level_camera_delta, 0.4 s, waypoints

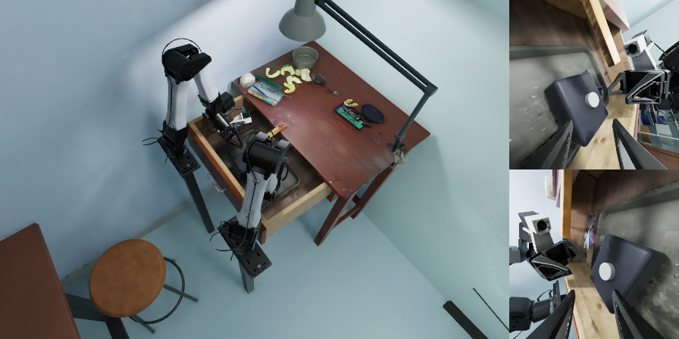R -14 1027 627, -39 45 80, 39 87 -30, 52. L -65 1031 712, 65 50 -58, -3 -74 -67, 55. Camera 1002, -1 87 50, 100 1 0

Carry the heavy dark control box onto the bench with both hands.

R509523489490506520499 L498529504496507512495
